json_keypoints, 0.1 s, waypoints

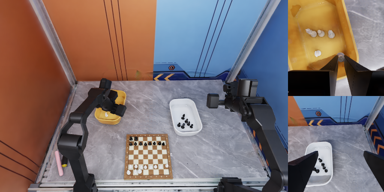R 352 -307 298, 78 0 -62, -1 -100 -1, 86. L 420 236 103, 31 -14 -94, -39 -92 1, 8. Camera -128 55 878, 65 0 -76, 0 -100 0
{"right": {"points": [257.8, -307.0, 372.7, 352.2, -254.1, 298.5, 351.0, -360.1, 297.1]}, "left": {"points": [383.1, 252.2, 215.9, 414.8, 222.7, 103.1, 425.7, 248.7, 102.9]}}

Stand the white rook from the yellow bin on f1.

{"right": {"points": [257.8, -306.5, 372.5, 352.1, -253.4, 298.2, 351.1, -359.4, 296.8]}, "left": {"points": [307.4, 195.7, 219.8, 340.0, 168.8, 106.8, 349.2, 191.0, 106.8]}}
